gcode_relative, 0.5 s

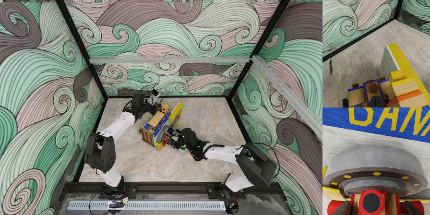R 286 9 109, 54 68 -49, 83 -51 20, 63. L 446 73 239, 57 -69 -45, -74 -67 9, 0. Camera -116 52 876, 65 1 -76, 0 -100 -1

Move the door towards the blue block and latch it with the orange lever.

T1 G91 G1 X0.5 Y-0.5 Z0.0 A-0.3 B-0.2 C-0.3 S22.6
